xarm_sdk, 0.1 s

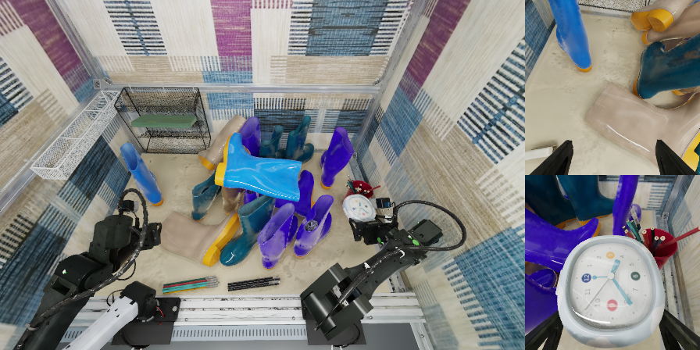R 228 -422 197, 84 17 -52, 17 -98 -4, 91. L 189 290 227, 77 4 -63, 11 -99 7, 75. Camera -133 -68 868, 64 -1 -77, -1 -100 1
right.set_servo_cartesian([228.0, -421.8, 196.5, -175.3, -58.3, 6.0])
right.set_gripper_position(840)
left.set_servo_cartesian([189.0, 289.6, 226.6, 173.5, -50.5, 11.2])
left.set_gripper_position(688)

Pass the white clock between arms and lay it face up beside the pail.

right.set_servo_cartesian([227.2, -448.8, 169.7, -179.0, -57.1, 3.2])
right.set_gripper_position(740)
left.set_servo_cartesian([180.4, 313.9, 201.3, 179.4, -48.0, 16.1])
left.set_gripper_position(685)
